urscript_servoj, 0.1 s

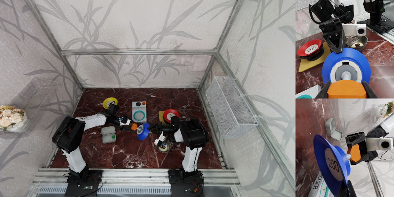R joints 12 109 25 68 -75 -104, 269 -86 105, 7 100 -7, 2 7 100, 3. L joints -23 107 58 -12 71 73, 277 18 116, -22 -93 -30, -93 29 -22, 44. Camera -107 -85 905, 63 1 -78, 1 -100 -1
servoj([0.2107, 1.8952, 0.4383, 1.1787, -1.3026, -1.8180]) # right
rq_move(246) # right
servoj([-0.4013, 1.8630, 1.0163, -0.2144, 1.2309, 1.2752]) # left
rq_move(136) # left

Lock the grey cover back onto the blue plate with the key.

servoj([0.2073, 1.8967, 0.4374, 1.1671, -1.2823, -1.8262]) # right
rq_move(255) # right
servoj([-0.3904, 1.7921, 0.9544, -0.1538, 1.2081, 1.1999]) # left
rq_move(255) # left
